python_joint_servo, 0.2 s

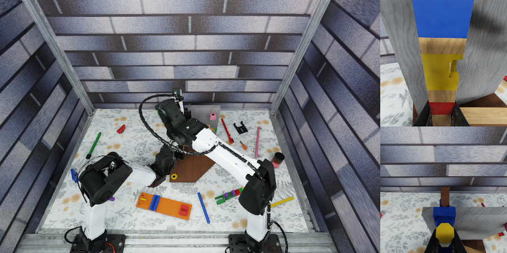R joints 48 106 107 -33 44 22, 427 -8 320, 92 -1 -40, 0 -100 2, 18. L joints -44 115 52 54 -26 -4, 422 -5 118, 94 -31 -15, -32 -95 0, 24. Camera -122 -53 875, 64 0 -77, 0 -100 0
right.servo_j([0.837, 1.858, 1.866, -0.571, 0.761, 0.391])
right.gripper.move(0.018)
left.servo_j([-0.770, 2.015, 0.903, 0.949, -0.446, -0.070])
left.gripper.move(0.024)

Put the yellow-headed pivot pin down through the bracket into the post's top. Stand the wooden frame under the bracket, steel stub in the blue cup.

right.servo_j([0.837, 1.847, 1.836, -0.540, 0.760, 0.391])
right.gripper.move(0.000)
left.gripper.move(0.000)
